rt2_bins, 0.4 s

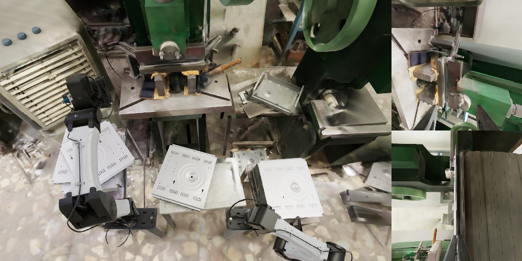R 32 -534 -197, 86 -52 -2, -3 0 -100, 2. L 413 329 360, 91 10 -40, 39 10 91, 47. Camera -136 -17 966, 51 0 -86, 1 -100 0

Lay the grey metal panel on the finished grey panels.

0 122 127 128 128 128 123 138 128 128 128 128 128 128 127
